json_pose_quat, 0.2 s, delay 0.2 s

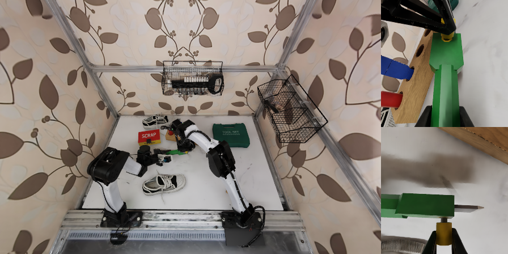R 360 -16 83, 3 2 -100, 21 -98 -1, 17. L 362 94 53, 55 -74 -39, -69 -15 -71, 28. Camera -123 -57 912, 63 1 -77, 1 -100 -1
{"right": {"position": [0.360, -0.016, 0.083], "rotation": [0.007, -0.994, -0.105, -0.018], "gripper": 0.017}, "left": {"position": [0.362, 0.094, 0.053], "rotation": [0.016, 0.518, -0.652, 0.554], "gripper": 0.028}}

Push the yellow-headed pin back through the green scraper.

{"right": {"position": [0.365, -0.015, 0.079], "rotation": [0.008, -0.995, -0.097, -0.021], "gripper": 0.000}, "left": {"position": [0.362, 0.093, 0.055], "rotation": [0.014, 0.513, -0.651, 0.559], "gripper": 0.000}}
